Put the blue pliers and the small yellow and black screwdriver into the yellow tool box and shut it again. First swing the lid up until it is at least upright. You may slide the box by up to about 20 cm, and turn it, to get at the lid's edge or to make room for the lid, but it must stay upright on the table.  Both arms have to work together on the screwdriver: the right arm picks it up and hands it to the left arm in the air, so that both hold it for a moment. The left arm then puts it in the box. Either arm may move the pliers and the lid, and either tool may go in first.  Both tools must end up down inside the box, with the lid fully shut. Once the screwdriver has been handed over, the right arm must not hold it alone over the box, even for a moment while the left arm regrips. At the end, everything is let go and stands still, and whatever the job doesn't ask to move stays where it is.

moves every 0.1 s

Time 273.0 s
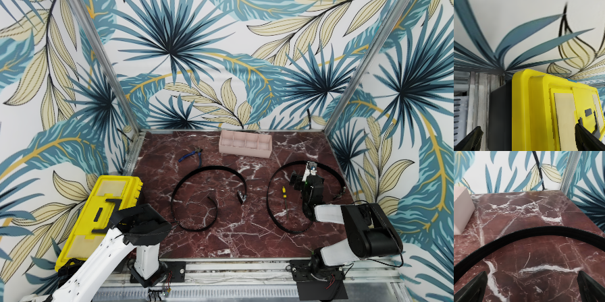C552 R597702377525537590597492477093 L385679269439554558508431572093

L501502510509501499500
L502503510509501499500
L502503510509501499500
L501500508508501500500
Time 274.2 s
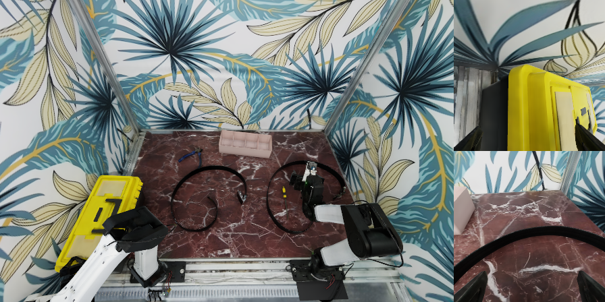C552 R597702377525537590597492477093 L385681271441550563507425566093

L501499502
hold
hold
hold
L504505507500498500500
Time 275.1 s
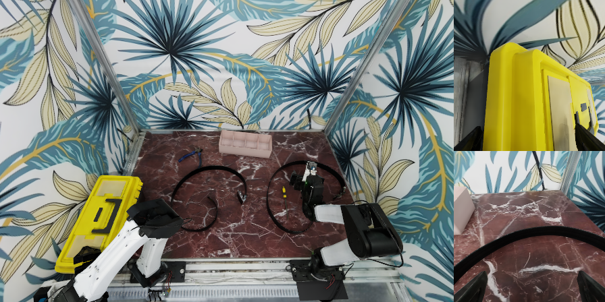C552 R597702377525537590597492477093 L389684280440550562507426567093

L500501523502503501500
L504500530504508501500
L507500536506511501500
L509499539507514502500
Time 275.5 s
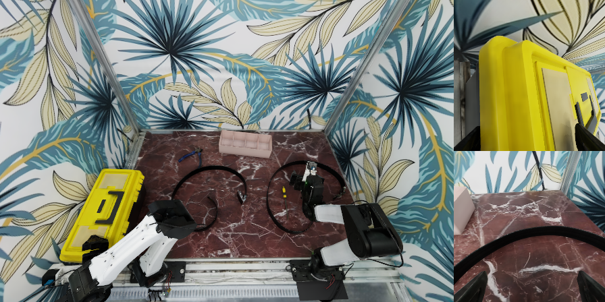C552 R597702377525537590597492477093 L391684289445549568518427566093

L509498540508515502500
L509497540508516503500
L507494539507517505500
L506494539507517505500
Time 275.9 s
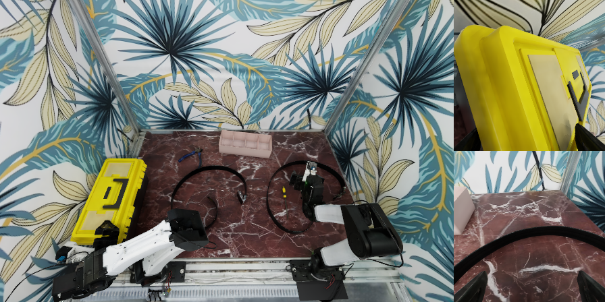C552 R597702377525537590597492477093 L395685303460545580534426558093

L505495539507517504500
L503495538507517504500
L500494537507516505500
L496493532505510505500
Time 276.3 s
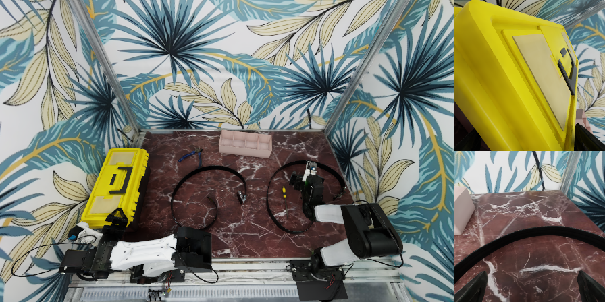C552 R597702377525537590597492477093 L399686316479540589547424545093

L493492528504504505500
L483492510503499504500
L474492494501495504500
L461492490501494505500
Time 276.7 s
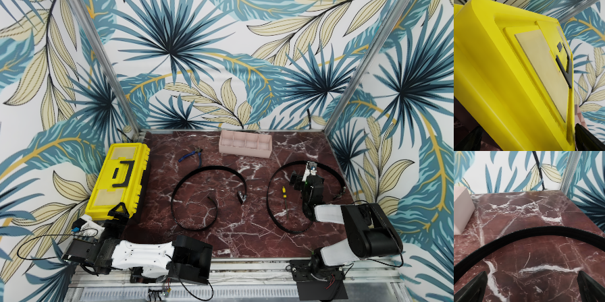C552 R597702377525537590597492477093 L398687320483537591547422541093

L454490493500497506500
L458488503500499509500
L460486509499499512500
L470487513499498513500
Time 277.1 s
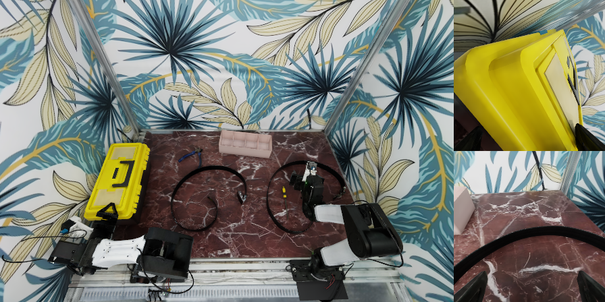C552 R597702377525537590597492477093 L390688321485537592544420540093

L476488516498497511500
L479488511499495509500
L481488506500495508500
L483484503500495507500
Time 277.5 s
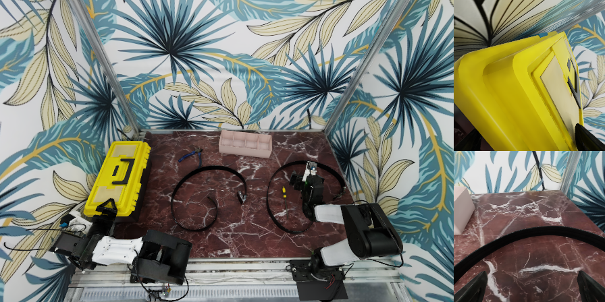C552 R597702377525537590597492477093 L388687324484538591545421541093

L484479503500496508500
L485471504501497509500
L486462504503498510500
L490451502507501512500
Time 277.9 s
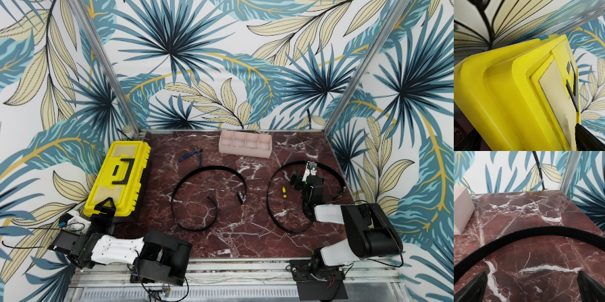C552 R597702377525537590597492477093 L388685324483539590543420543093

L494443501511504514500
L500438499514507515500
L505434498517509516500
L510430499518510519500
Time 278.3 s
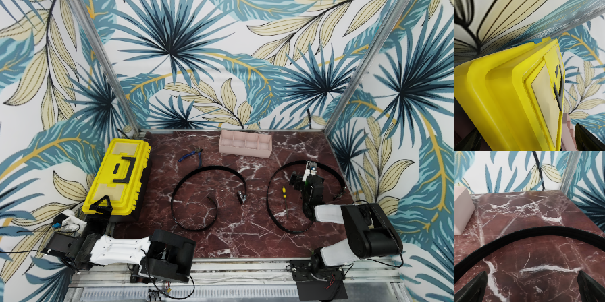C552 R597702377525537590597492477093 L389677323484532594544417535093

L514429499519511521500
L511441501515510519500
L506452502511509517500
L502462503507507515500
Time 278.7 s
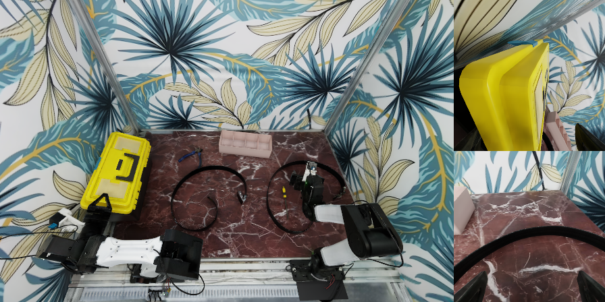C552 R597702377525537590597492477093 L392670322487521597548416525093

L500466503506506515500
L498467502505505515500
L498467502505505516500
L497470502504504515500
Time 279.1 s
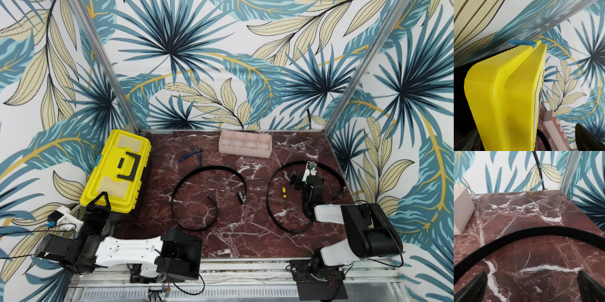C552 R597702377525537590597492477093 L393665323489518598551417521093

L497479501503502513500
L496487500502501510500
L496492499501499507500
L497496499500499505500
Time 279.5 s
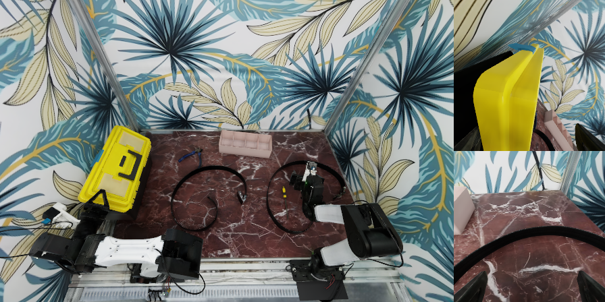C552 R597702377525537590597492477093 L392661323490514599559421517093

L498499500499499503500
L498501500
L498502500
L498503500
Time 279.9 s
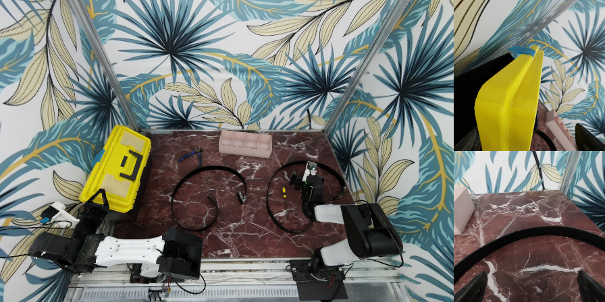C552 R597702377525537590597492477093 L392660323490513599561423516093

L498505500
L498506500499498498500
L498506500499498497500
L498507499499498497500
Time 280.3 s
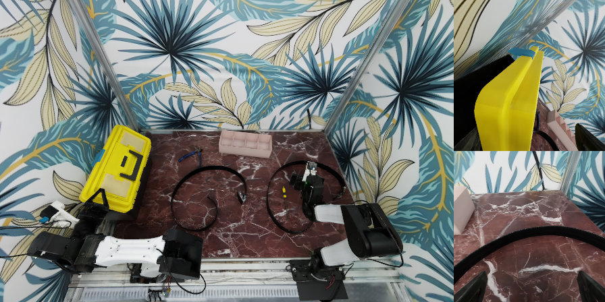C552 R597702377525537590597492477093 L392659323490513599563424516093

L498507499499498496500
L499507499499498496500
L494511501500500497500
L489515502502502497500
L487515504505505498500
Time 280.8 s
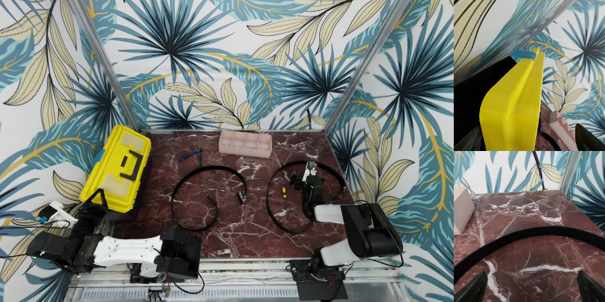C552 R597702377525537590597492477093 L390660323490512599564425516093

L491512507507509499500
L496505508508511501500
L499497508509512504500
L500497506508510503500
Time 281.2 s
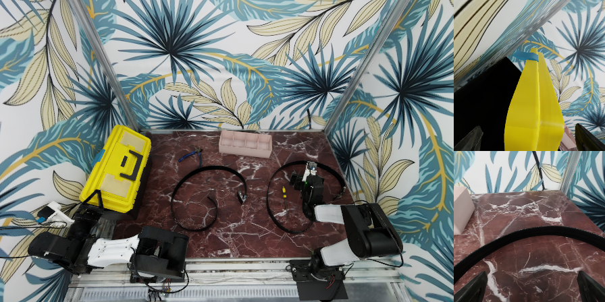C552 R597702377525537590597492477093 L386663325497506600564424507093

L502497505506509503500
L504494503504507503500
L505495501502505503500
L506500501501503500493
